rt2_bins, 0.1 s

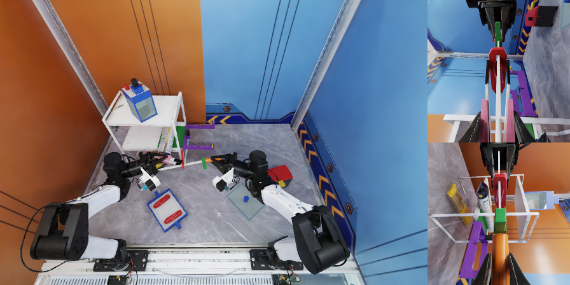R 314 -62 250, 41 91 -5, 6 3 100, 18. L 321 135 246, 34 -94 1, -2 -2 -100, 32. Camera -125 -63 879, 64 0 -76, -1 -100 -1

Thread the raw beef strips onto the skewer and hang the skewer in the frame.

0 128 128 128 128 128 128 255 128 128 128 128 128 128 202
